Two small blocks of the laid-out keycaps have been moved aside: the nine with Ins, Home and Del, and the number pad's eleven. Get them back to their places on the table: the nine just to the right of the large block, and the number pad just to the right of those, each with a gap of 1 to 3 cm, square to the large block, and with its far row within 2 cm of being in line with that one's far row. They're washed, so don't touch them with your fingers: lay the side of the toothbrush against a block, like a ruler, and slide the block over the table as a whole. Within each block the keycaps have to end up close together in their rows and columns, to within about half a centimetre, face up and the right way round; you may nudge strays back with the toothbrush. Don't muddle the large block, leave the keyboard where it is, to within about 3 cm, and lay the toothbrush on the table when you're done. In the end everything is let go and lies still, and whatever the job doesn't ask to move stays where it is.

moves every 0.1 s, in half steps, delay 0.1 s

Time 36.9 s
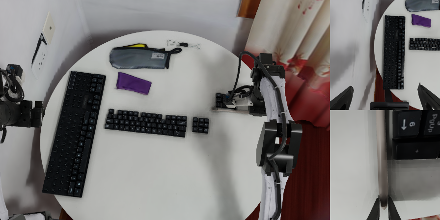C565 R579828393504600497511502599010 L411752360507589545600497491092

R502418498536496503500
R507424513558492499500
R515450535552488496500
R518480553536488495500
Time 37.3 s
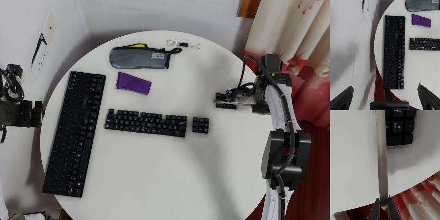C565 R579815396504597524509475596010 L411752360507589545600497491092

R523518582518490495500
R524542596505492494500
R522552593500494494500
R520556571498496494500
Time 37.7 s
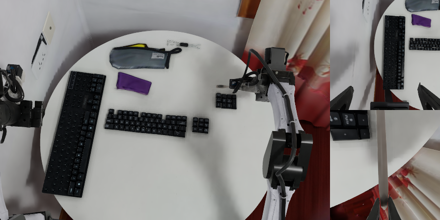C565 R582812411506591540504459591010 L411752360507589545600497491092

R515540539
R514526519
R513524507
R512524503494502497500
